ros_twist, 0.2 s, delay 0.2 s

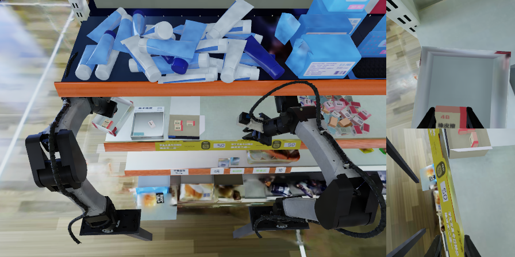R 268 -190 109, 20 60 -78, 98 -20 9, 27. L 426 340 58, 48 -9 -87, -33 -94 -9, 34. Camera -111 25 824, 49 -3 -87, -3 -100 1

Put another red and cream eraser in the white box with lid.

right_twist: {linear: {x: 0.000, y: 0.000, z: 0.000}, angular: {x: 0.00, y: 0.00, z: 0.00}}
right_gripper: {position: 0.027}
left_twist: {linear: {x: -0.039, y: -0.129, z: 0.053}, angular: {x: -0.25, y: -0.19, z: 0.19}}
left_gripper: {position: 0.012}
